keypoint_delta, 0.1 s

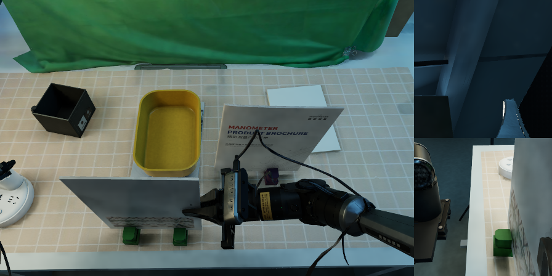R -34 560 183, -96 28 2, 2 0 100, 5. L -339 250 207, -13 -77 63, 29 58 76, 45. Camera 732, 0 86 52, 100 1 0

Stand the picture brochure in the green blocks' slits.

R500498499500499487500500513
